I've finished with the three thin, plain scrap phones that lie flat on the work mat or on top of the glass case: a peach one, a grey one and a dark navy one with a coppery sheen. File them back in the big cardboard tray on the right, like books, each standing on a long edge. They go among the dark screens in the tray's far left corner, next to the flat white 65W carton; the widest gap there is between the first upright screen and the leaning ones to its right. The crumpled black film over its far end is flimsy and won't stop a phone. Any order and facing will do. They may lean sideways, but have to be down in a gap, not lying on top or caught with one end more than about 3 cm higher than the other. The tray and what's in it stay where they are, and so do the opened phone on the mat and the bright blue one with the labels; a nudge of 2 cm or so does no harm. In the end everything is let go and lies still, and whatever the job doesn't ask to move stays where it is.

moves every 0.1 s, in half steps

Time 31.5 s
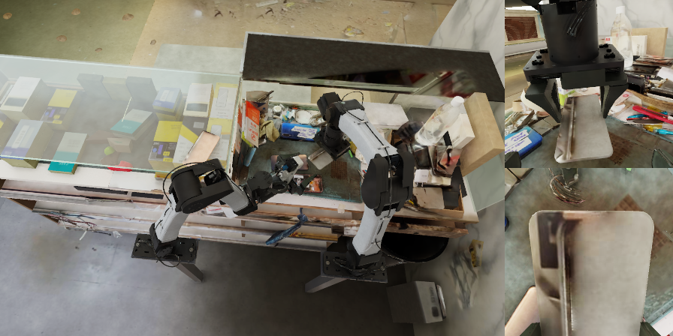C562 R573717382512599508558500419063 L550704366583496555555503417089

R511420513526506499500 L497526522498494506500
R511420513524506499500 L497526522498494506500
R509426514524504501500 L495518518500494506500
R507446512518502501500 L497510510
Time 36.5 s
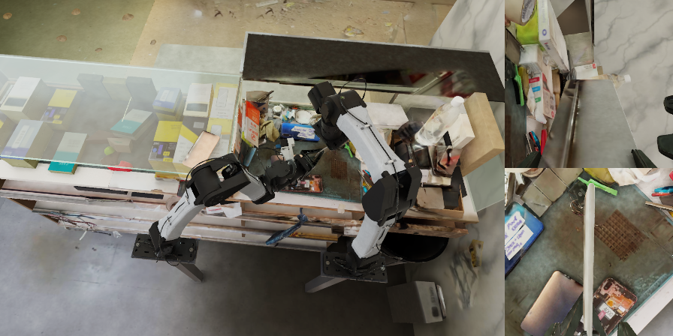C562 R570695379524594523556506417038 L564709378584497554503401490060

L500488500489502489490
L500488500494500494490
L500488500496500494490
L500488500
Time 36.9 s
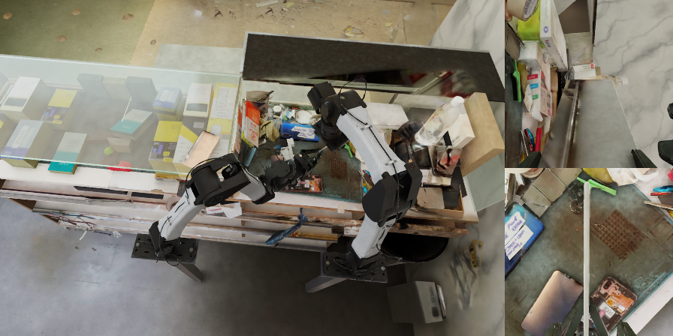C562 R569695379525594524556506417038 L564709378584497554500400494060

L500488500
L500488500
L500488500
L500488500
L500490500
L500490500
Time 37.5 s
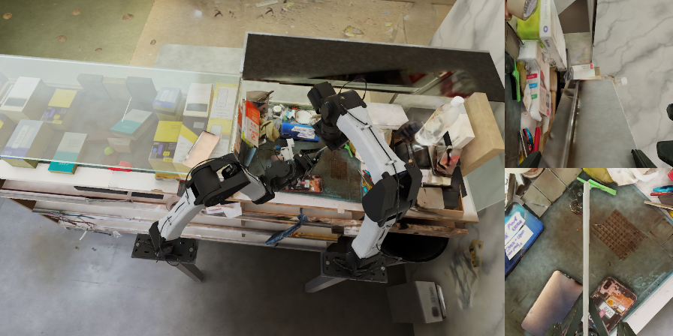C562 R569695379525594524556506417038 L564709378584496554499400495060

L500490500
L500492500
L500492500
L500494500
L500496500
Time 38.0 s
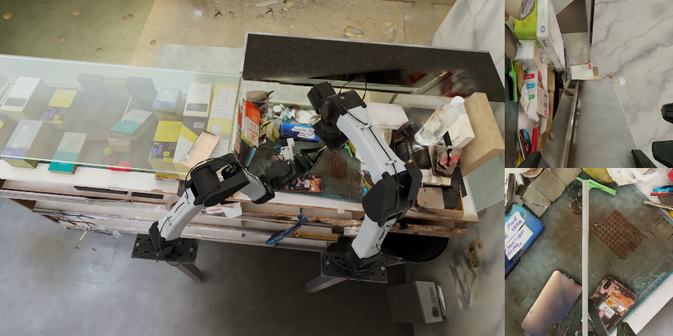C562 R569695379525594524556506417038 L564708378584496554498400494060

hold
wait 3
R502516508498504500500
R501532514498506502500
R507546514496504500500
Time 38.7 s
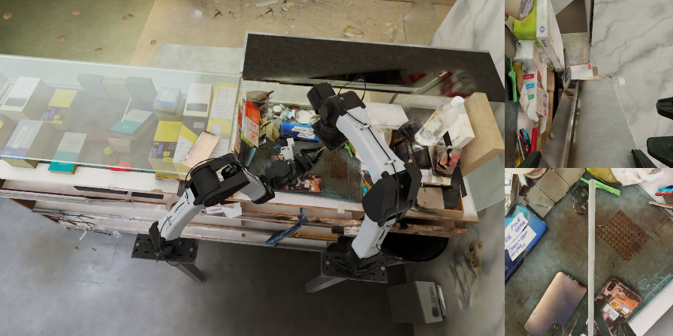C562 R569696380524594525556508417038 L564708378584495554498400494060

R511556511494504500500
R514558509492502500500
R520558509492504500500
R516542507492502500500
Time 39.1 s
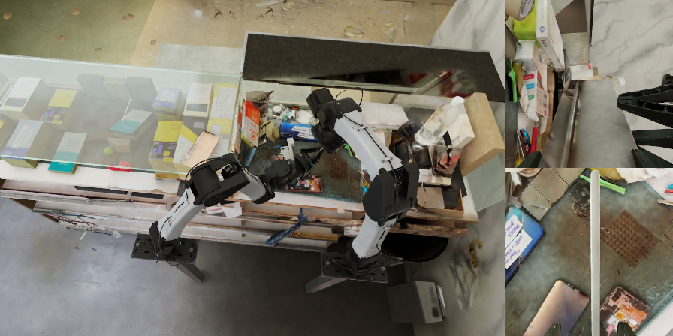C562 R570703382524594525554508416038 L564708378584495554498400494060

R510530503492500500500
R506520502494498500482
R506520502494498500482
R504518502494500500491
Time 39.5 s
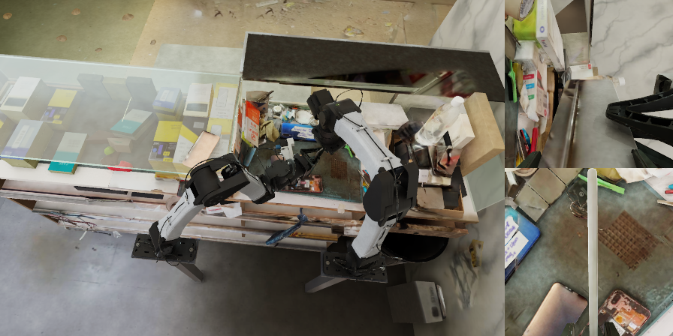C562 R570705382525594525554508416020 L564708378584495554498400494060

R504514502494500500500
R504514502494500500500
R502514502
R500510500496500500492
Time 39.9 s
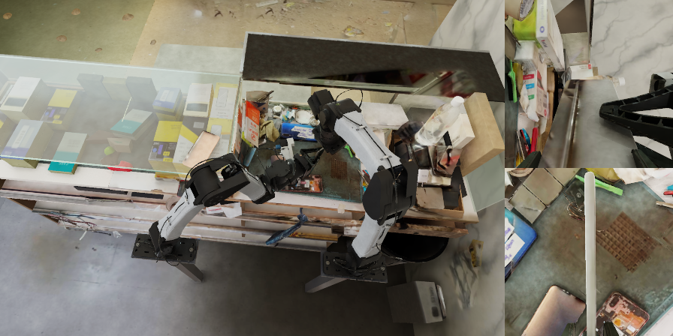C562 R571706382525594523554506416018 L564708378584495554498400494060

R498504500498500500492
hold
hold
hold
hold
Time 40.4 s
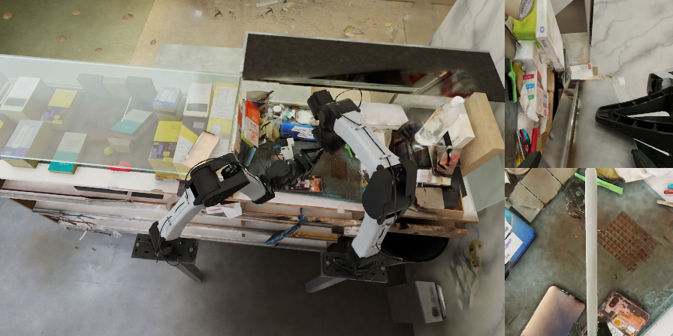C562 R571706382525594522554506416012 L564708378584495554498400494060

R498498500500500500487
R498498500500500500487
hold
hold
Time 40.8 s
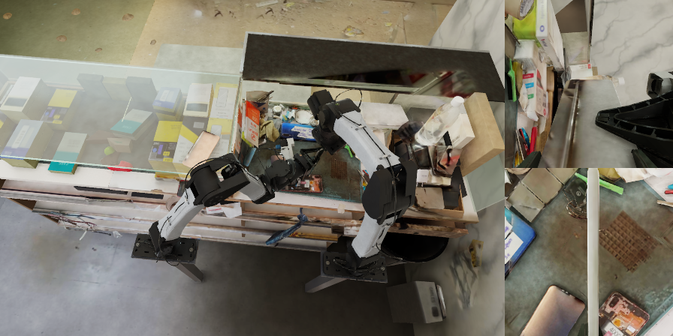C562 R571706382525594523554506416003 L564708378584495554498400495060

hold
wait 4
L500500500502500502530
L500500498502500502530
L500502498502500502524
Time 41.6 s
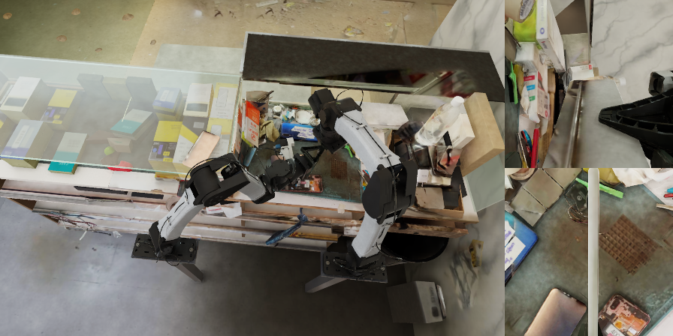C562 R572706383525594523554506416003 L564708379584496555499400493088

R498504496
R496504496
R496504496
R496504496
R498504496
R498504496 L477508485500504506500
R498504496 L451516472503506514500
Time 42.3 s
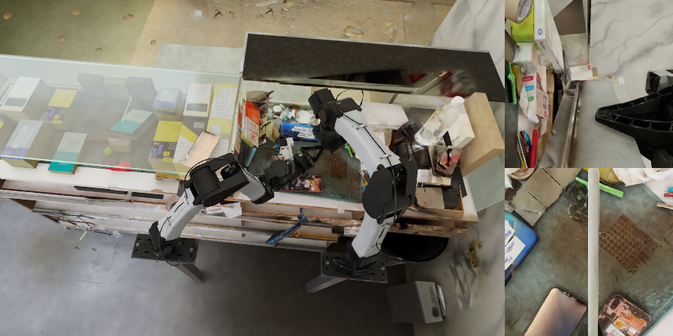C562 R572706383525594523554506416003 L563708378584495555499400492089

R552504505496478502498 L463534488514512539500
R611502516494460498498 L487566515523516565500
R663492524496444496498 L504578536532520578500
R677470527500432494498 L516566541538524578500
